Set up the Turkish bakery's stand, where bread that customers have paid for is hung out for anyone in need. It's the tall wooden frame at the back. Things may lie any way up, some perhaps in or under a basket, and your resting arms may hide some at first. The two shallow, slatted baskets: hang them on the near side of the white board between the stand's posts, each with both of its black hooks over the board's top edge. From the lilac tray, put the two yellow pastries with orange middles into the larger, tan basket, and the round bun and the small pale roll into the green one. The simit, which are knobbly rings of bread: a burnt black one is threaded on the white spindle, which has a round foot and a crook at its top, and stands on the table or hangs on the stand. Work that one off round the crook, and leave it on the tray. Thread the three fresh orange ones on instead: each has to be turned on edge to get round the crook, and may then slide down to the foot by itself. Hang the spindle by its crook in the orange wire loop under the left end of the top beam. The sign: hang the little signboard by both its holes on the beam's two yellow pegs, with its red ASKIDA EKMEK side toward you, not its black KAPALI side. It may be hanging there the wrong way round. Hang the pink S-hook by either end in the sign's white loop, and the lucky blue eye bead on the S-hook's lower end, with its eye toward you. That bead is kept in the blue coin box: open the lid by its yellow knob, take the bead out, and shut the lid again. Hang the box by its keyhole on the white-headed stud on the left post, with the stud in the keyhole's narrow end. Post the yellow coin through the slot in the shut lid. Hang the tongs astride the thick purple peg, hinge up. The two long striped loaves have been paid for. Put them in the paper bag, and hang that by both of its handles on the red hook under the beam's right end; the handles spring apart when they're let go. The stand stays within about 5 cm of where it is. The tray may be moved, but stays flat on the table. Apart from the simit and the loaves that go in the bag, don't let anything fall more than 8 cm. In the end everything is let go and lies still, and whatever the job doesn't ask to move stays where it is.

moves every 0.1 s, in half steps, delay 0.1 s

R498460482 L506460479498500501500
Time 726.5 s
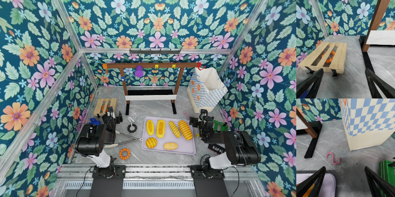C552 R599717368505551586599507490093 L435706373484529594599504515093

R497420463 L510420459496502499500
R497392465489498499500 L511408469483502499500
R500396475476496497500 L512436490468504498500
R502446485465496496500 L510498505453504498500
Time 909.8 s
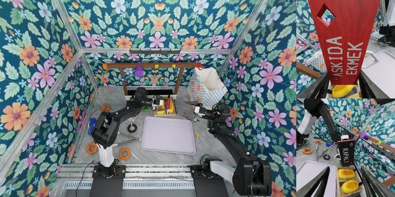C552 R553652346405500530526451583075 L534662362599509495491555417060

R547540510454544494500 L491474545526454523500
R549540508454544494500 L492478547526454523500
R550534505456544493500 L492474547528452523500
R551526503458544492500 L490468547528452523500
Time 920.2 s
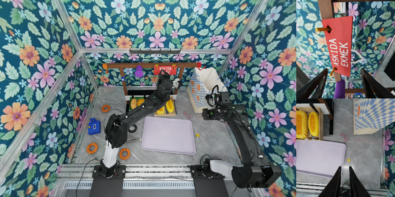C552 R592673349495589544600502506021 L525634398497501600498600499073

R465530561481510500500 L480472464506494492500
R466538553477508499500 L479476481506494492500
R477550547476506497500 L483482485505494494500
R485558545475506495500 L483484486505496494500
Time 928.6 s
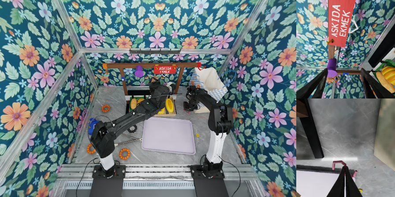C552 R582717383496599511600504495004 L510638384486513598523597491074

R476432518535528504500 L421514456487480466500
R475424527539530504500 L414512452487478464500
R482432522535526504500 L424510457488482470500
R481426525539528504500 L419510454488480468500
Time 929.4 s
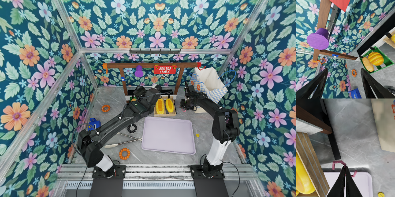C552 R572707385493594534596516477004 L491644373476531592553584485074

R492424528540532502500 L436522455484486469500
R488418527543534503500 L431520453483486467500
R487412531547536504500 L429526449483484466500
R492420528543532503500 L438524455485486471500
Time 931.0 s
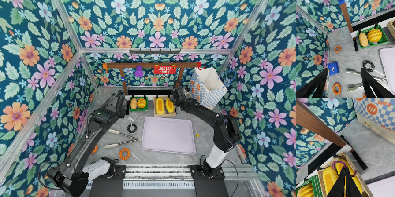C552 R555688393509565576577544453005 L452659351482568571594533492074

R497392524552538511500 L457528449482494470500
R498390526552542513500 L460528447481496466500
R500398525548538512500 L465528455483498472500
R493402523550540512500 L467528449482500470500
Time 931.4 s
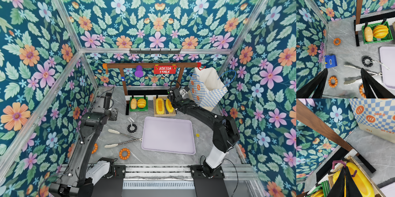C552 R551680395516553583570554453005 L440663346486576564598517502074

R493404519550542512500 L469530447483502466500
R497412516545538511500 L473524454485502471500
R496404514548540514500 L498514467490510482500
R496398514551544515500 L526506481494518489500
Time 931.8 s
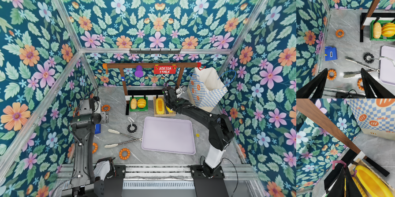C552 R546674398524541588563562454005 L430667340491582557599504510074

R490390516556548518500 L523502486498516494500
R485390511558550517500 L517502486499512496500
R491394505556550518500 L513502488497510499500
R500402500552548517500 L511500488497508499500
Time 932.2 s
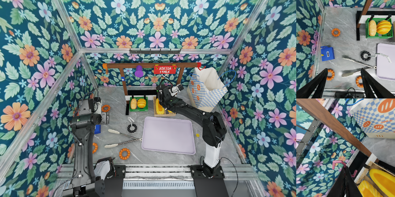C552 R540666403534525590554574459005 L433667339497582557600500505074

R506410494545544515500 L507498489
R515426489533536513500 L504496492
R515432487528530510500 L501496497
R512440486526528509500 L500496500
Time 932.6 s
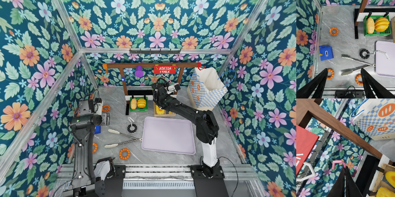C552 R538659405545513588544583465005 L434668338499583555600500502074

R508444487523526507500 L498494501
R504448486521524508500 L499494503
R506450486521524508500 L499494503
R505448484521522508500 L499494503
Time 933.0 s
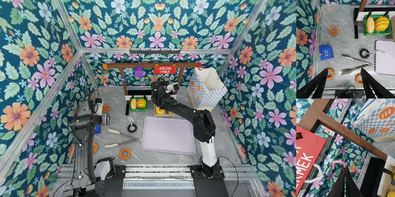C552 R536655406550507586541586469005 L434668338499583555600500502074

R507452483519522509500 L499494503
R509458482515518508500 L499496503
R511462482511516507500
R513466481508514506500
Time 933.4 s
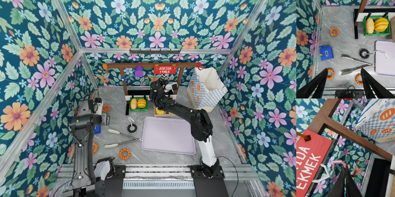C552 R536652406553502584539588473005 L434667338499583556600500502074

R511470482506512506500
R509476482506512505500
R509478482506512505500
R508482485503510503500
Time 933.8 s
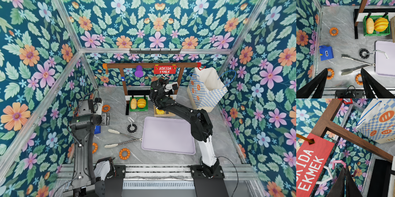C552 R536650406555501583537589474005 L434667338499583556600500502074

R507488489503506503500
R505492496
R504496499
hold
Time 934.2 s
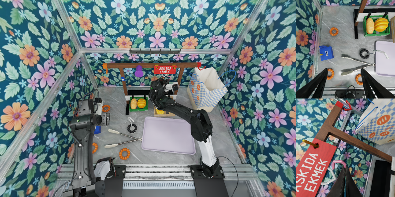C552 R537649404558501581535590474005 L434667338499583556600500502074

hold
hold
R498498501498500501500
R496498501
R494498502497502499500
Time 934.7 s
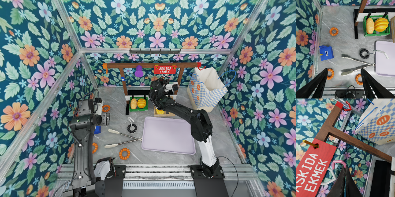C552 R537648404559501581535590474005 L434667338499583556600500502074

R494504500
R492510500495504497500
R488516502492504496500
R488518502492504496500
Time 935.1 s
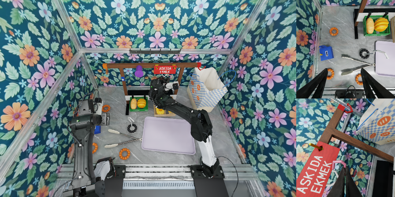C552 R537646404560501580533591474005 L434667338499583556600500502074

R490520503492504496500
R490522503492504496500
R490522503492504496500
R490522501492504496500
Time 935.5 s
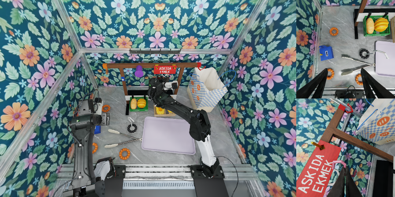C552 R536645404561502579533591473005 L434667338499583556600500502074

R490522501494502495500
R490522501494502495500
R490522501494504495500
R490522501494504495500
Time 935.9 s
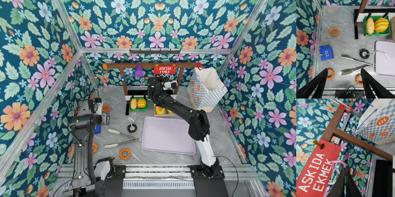C552 R535645404561503579532590472005 L434667338499583556600500502074

R492520500494504495500
R494520500494504495500
R494518500494504495500
R494518500494504495500
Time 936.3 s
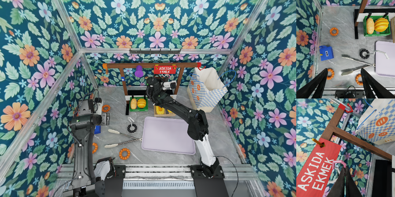C552 R534646405562503578532590471005 L434667338499583556600500502074

R494518500494502495500
R494512500
R498504501
R498498501498502501500
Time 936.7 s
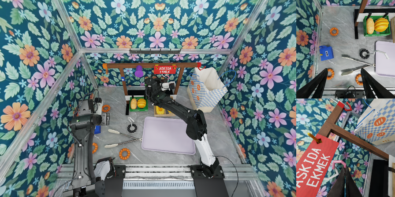C552 R533648405563504577534588468005 L434667338499583556600500502074

R498496501
hold
hold
R497504499497504499500
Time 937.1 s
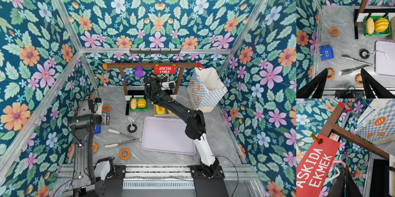C552 R533648405563504577533589468005 L434667338499583556600500502074

hold
hold
hold
hold
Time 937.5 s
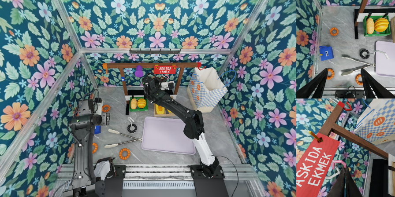C552 R532648405564505576533588467005 L434667338499583556600500502074

hold
R500496500
R498496501
R498496501
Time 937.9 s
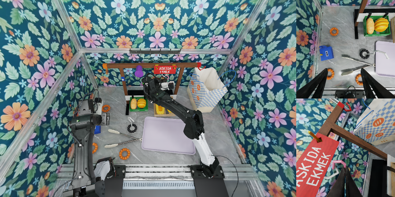C552 R533648405565505576533588466005 L434667338499583556600500502074

hold
hold
hold
hold
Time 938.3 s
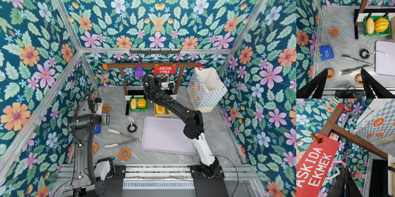C552 R533648405565505576533588466005 L434667338499583556600500502074

hold
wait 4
R497500503
R493502504502502499500
R490504507
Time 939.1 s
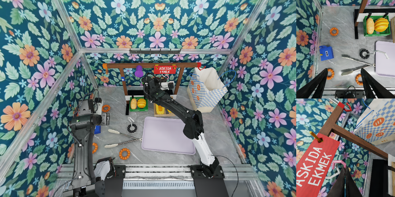C552 R532648405565505576533588467005 L434667338499583556600500502074

R488508508
R488504508502504499500
R488498508
R493494504
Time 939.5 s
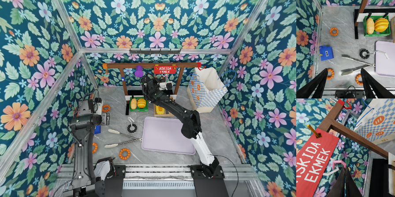C552 R530650406566504575533588466005 L434667338499583556600500502074

R496496501
R500496500
R500496500
hold
